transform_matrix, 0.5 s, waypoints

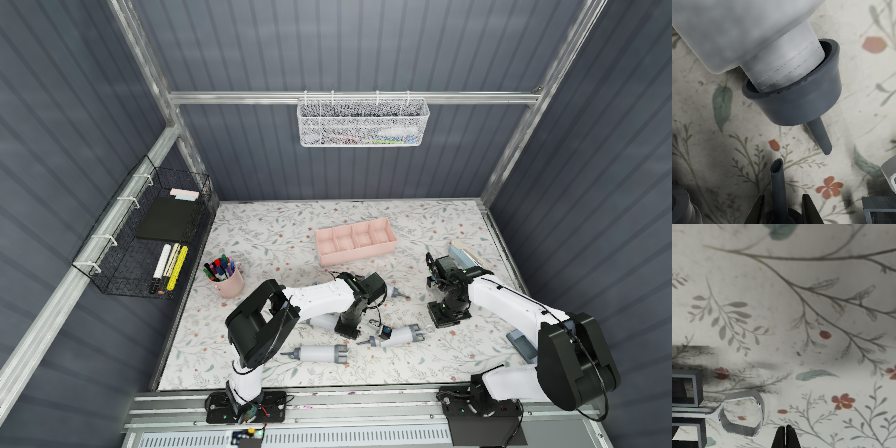R 195 -242 54, -2 0 -100, 19 -98 -1, 2. L 189 22 29, -2 -5 -100, -92 39 0, 20. Camera -127 74 900, 64 -1 -77, -2 -100 0
right matrix: 0.981 0.192 -0.020 0.195 0.192 -0.981 0.005 -0.242 -0.018 -0.009 -1.000 0.054; gripper: 0.002
left matrix: -0.394 -0.919 -0.021 0.189 -0.917 0.395 -0.053 0.022 0.057 -0.002 -0.998 0.029; gripper: 0.020

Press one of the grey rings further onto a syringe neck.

left matrix: -0.406 -0.913 -0.031 0.188 -0.912 0.407 -0.051 0.022 0.059 0.008 -0.998 0.040; gripper: 0.021
